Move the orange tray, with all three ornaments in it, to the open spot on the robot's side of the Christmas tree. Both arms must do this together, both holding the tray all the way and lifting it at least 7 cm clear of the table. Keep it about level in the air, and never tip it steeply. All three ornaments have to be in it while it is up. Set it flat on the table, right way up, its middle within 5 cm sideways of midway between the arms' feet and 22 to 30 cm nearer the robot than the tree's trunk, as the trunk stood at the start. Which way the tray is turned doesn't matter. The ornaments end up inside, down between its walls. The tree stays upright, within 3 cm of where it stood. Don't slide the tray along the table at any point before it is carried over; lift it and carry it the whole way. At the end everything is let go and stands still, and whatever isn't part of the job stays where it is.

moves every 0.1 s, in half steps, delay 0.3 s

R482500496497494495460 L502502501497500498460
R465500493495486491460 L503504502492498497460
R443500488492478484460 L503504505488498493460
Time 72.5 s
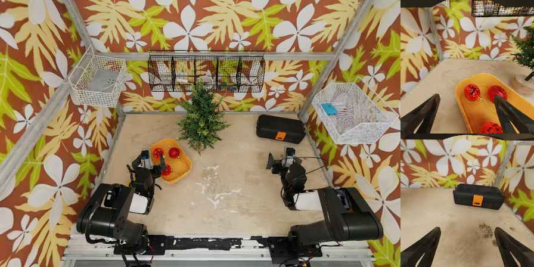C551 R592692374508521597600495492094 L439689370488514598599501512093

R427496486492472478475 L505498509485496490476
R420500482488468473485 L506498512483494489486
R417502483485468470500 L505508509477494487500
R415502481486466469500 L502516507474492487500
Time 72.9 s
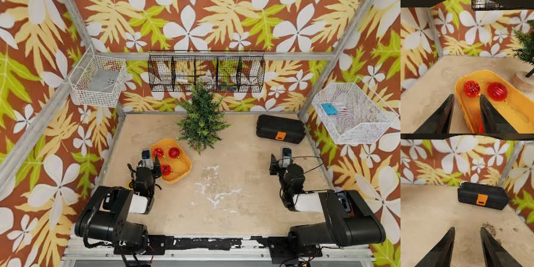C551 R587692373503524597600491499039 L439690370488519597599500512039

R414500483486466469500 L501518506472492488500
R417500483485466468500 L503514505472492488500
R420500482486468466500 L505512504472492488500
R421498481488468467500 L504510501472490488500
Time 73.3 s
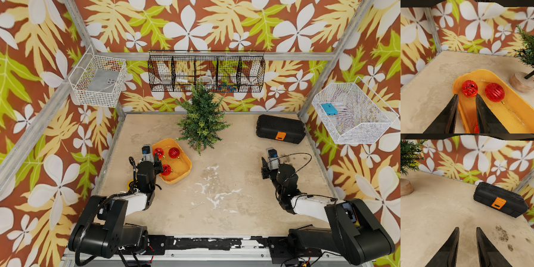C551 R572693370487530594596479520030 L440690372488528595599496514031

R423500478488468467500 L503510500472490488500
R425500476488468467500 L502508497473490489500
R422494476488468467500 L502504497474490487500
R423492475489466469500 L504502495474490487500
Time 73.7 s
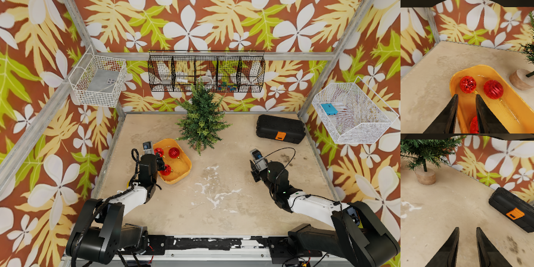C551 R558693367474540588586468540030 L441692373487542590598493517031

R423496475489466466500 L504500498474490487500
R425506472487466464500 L505502497473492486500
R422510469484466465500 L507506495470492486500
R425508469486466466500 L506512492468494485500
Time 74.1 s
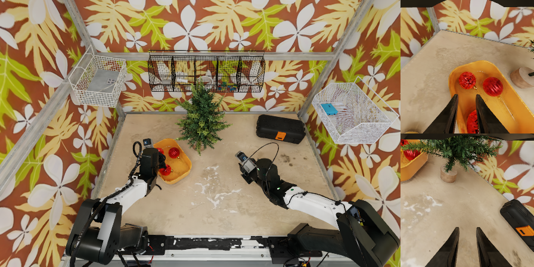C551 R544691363464548580572460557030 L442693373486554583597491522031

R425506469486466466500 L507514491468494485500
R425506469487464464500 L507514488468494485500
R424508468486462463500 L503512490467492487500
R425508466486462463500 L500510490466490486500
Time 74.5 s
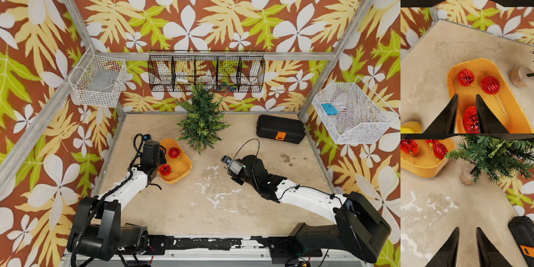C551 R530692359458559569552454572030 L443692374487564575596488526031

R425510466484462462500 L500510490466490486500
R427512463484460462500 L497510488466490486500
R429516464481458462500 L497512485464490487500
R436518465481458460500 L494512485463490489500
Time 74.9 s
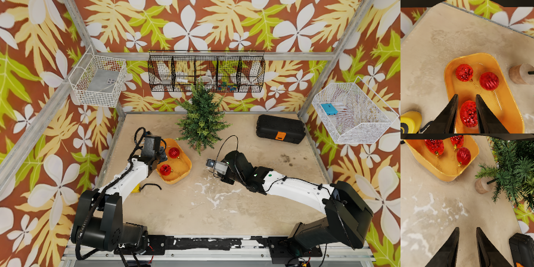C551 R517691355456570557530452582030 L445693374490575565594486531031

R438520466481458460500 L495512483463490489500
R442520467481458460500 L491512483463490489500
R445520467478456460500 L488512480463490489500
R448522472478454460500 L482512481464490487500
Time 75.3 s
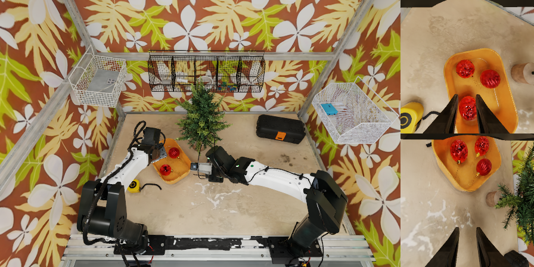C551 R503691353459580544506454589030 L444694374492585552592486536031

R454522474477454461500 L479512481463488486500
R478522473479464468500 L484510482473492489500
R485522473480466471500 L484508482474492487500
R488522473480466474500 L482506481476492486500
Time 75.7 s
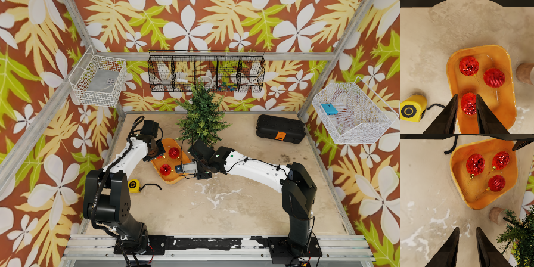C551 R490692353465588531482461590030 L442695374495592538590487543031

R479518481482466478500 L479504488477490484500
R492520478482474481500 L484504488481492488500
R500522477484476482500 L487504484484494488500
R503520480484478485500 L488502486484494488500
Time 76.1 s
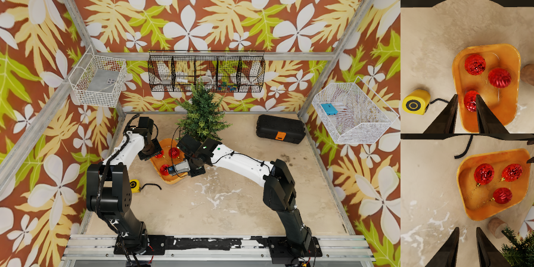C551 R484693354470593521464469588030 L439696374499596528587487548031

R497516485486478489500 L482500491487492487500
R497518488485480490500 L483500492487494487500
R500518487485480490500 L485500490487494487500
R500518487485480490500 L486500492487496487500
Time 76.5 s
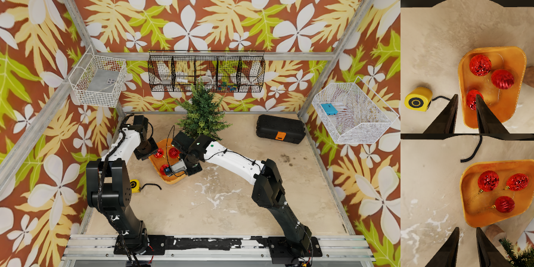C551 R481694354472595514454474585030 L436696373503597523584485553031

R506518489486484489500 L489500491490496490500
R513518487487490490500 L493500489491498493500
R520518485487494490500 L499500489492500494500
R520516485487496490500 L502500491494502495500
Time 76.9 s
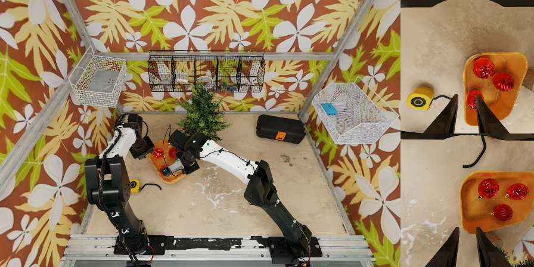C551 R477695354472595510446476581030 L433696374507598520580483557031

R518514486489496491500 L501500493494502498500
R514514488491496493500 L501500493
R513514490492498494500 L498500493
R508510493495498496500 L499500494
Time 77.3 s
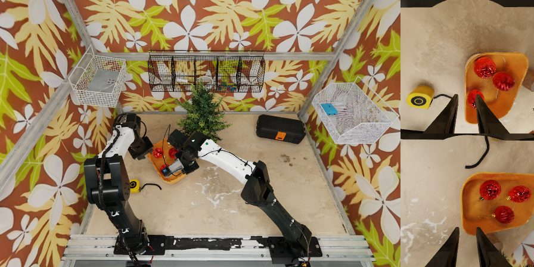C551 R477695354473596507444479580030 L433696373509598519580482558031

R502506497 L499500494
R501504498
hold
hold
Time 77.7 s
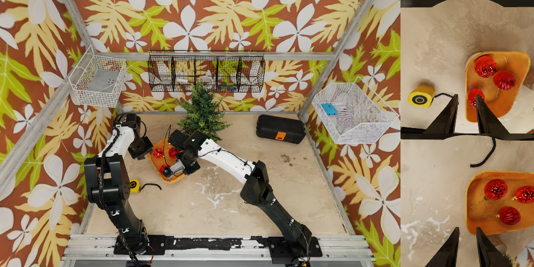C551 R479696353476597504442482580030 L432696372510598517580483558031

hold
hold
R494520501 L500520503
R490540500 L503540505
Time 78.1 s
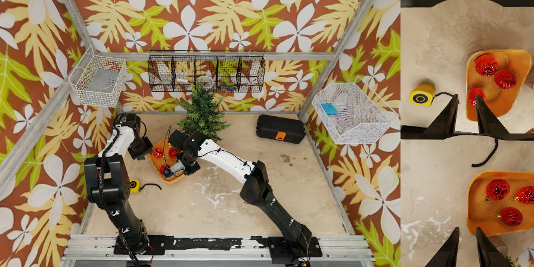C551 R479697352476597503442483580030 L433696372510598516580483558031

R488554503 L506558505
R482544506 L508566503
R477530510505502507500 L509558505
R478526508505502507500 L508546509
R483526505503502505500 L508538509
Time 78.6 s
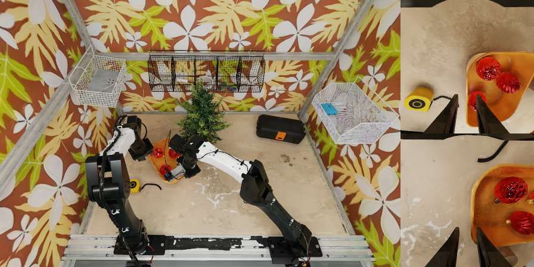C551 R480704352479598501442487580030 L432701372510598515580483558031

R488530503 L509534505
R489526501 L509532502
R489516501 L508526499
R490518500 L508526499
